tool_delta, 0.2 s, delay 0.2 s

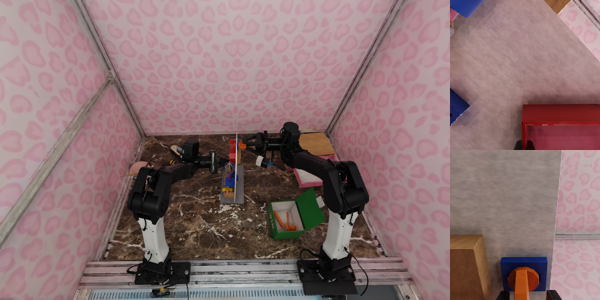R 74 611 538, -100 0 3, 0 -100 2, 29. L 7 709 518, 97 20 14, 4 -70 71, 3. Camera 873, -1 77 64, 100 2 0

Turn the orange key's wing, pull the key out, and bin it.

R500497504501499501499 L500500500500500500497
